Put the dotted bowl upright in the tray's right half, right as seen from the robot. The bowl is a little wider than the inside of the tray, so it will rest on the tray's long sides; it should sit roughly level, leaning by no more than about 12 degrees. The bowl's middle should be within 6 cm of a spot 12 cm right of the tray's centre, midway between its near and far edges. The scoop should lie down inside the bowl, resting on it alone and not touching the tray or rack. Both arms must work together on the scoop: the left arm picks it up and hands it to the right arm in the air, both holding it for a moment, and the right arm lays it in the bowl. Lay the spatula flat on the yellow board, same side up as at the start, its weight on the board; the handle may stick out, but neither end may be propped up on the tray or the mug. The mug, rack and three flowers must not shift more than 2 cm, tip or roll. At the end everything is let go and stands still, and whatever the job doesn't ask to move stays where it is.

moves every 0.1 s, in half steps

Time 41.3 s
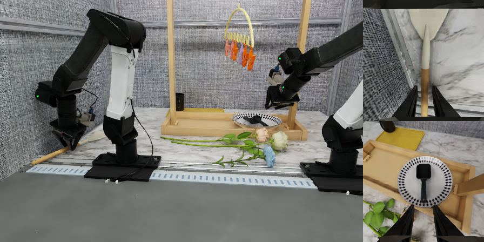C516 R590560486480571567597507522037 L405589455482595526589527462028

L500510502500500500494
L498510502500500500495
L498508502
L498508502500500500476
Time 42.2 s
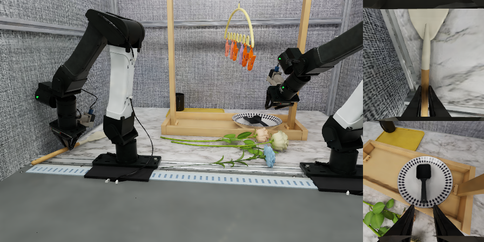C516 R590560487480571567597507522037 L405590455482595526588527462013

L506476501501500504490
L513458501
L519440502
L519434502
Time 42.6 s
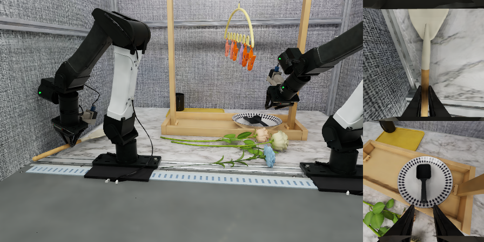C516 R590560487480571567597507522037 L407585456481595526588528461013

L517434503
L515450501502496498490
L514464499501496496490
L510476498501496496490
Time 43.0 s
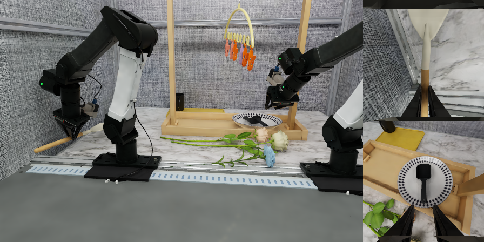C516 R590560487480571567597507522037 L409580456482595526588528461013

L504480499
L498480502
L495478503
L493478504
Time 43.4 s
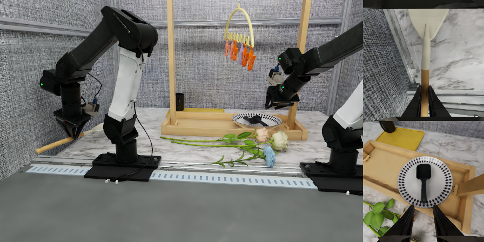C516 R590560487480571567597507522037 L410580455484595525589525461013

L493480506
L496488503
L500496502
hold
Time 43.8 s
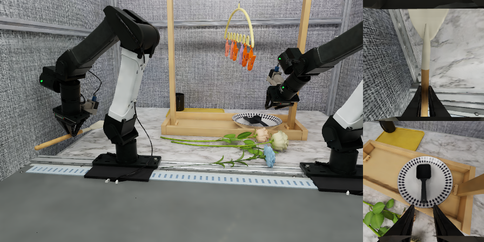C516 R590560487480571567597507522037 L409578456482595526589527462013

hold
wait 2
L518498535500510498490
L535496570499518496490
L555494605499526494490
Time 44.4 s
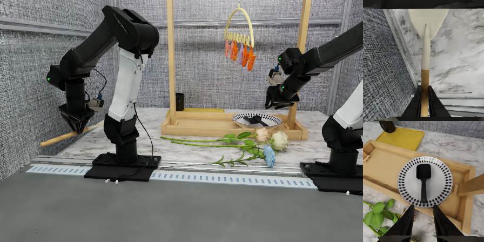C516 R590560487480571567597507522037 L413577464485595528585527454013

L561494616498524492490
L563496617496522493490
L563498617495520495490
L561496616495518497490
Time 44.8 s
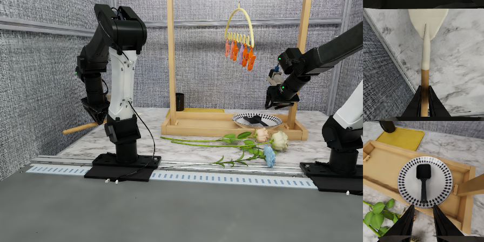C516 R590560487480571567597507522037 L426575485495595530575524438013

L561496618496518499490
L561496618498518498490
L564498619498520498490
L568500619498522498490
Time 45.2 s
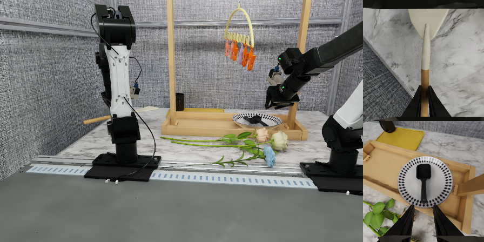C516 R590560487480571567597507522037 L439573505501595530565522427013

L570502618498526500490
L577504613498528500490
L580506610496532499490
L587510604496534499490
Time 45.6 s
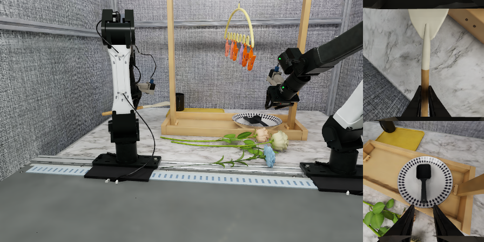C516 R590560487480571567597507522037 L453571526507595531551523417013

L591512603495536497490
L598518598495540497490
L600520598497544496490
L596526588497544496490
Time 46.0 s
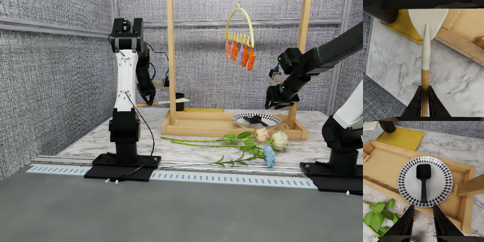C516 R590560487480571567597507522037 L469571545514594530534524409013

L593532581495544497490
L584542570496542501490
L579550563496540503490
L567564547496538511490
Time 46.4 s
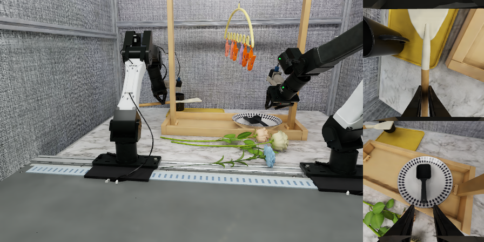C516 R590560487480571567597507522037 L483573559520593530516527405013

L556572541496536519490
L534574528496528519490
L514574518497518517490
L495562507497510513490
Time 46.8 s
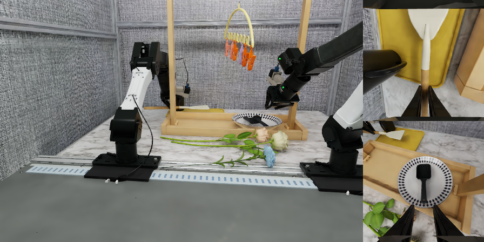C516 R590560487480571567597507522037 L491581564519594527501527404013

L488550509500506510490
L488546511500504508490
L488546511499502506490
L489546506497502507490
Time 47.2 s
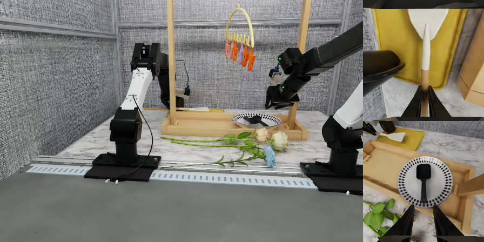C516 R590560487480571567597507522037 L491582564518595527500528404013

L489542504497502507490
L489536504
L489532506
L491532506
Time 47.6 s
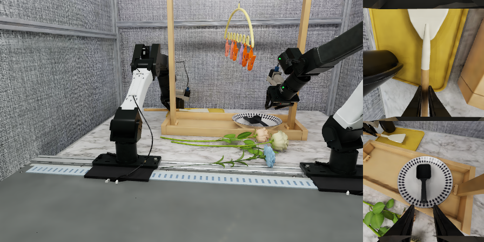C516 R590560487480571567597507522037 L491584565517595527499527404013

L491530504
L492520502
L494506501
L496498503
